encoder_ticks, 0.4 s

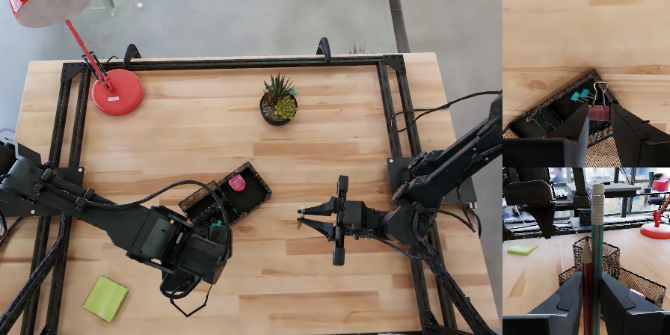R joints 43 76 19 46 52 11, -109 -138 179, 17 98 -13, 98 -17 -2, 11. L joints -25 114 101 -73 -6 67, -151 90 140, 6 -11 -99, 4 99 -11, 14. Camera -223 -24 869, 31 -2 -95, -3 -100 1
2536,2915,2260,2567,2640,2168,11,1764,3344,3202,1218,1978,2811,14

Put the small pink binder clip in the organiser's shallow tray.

2536,2915,2260,2567,2640,2168,0,1855,3510,3391,1108,1957,2583,0
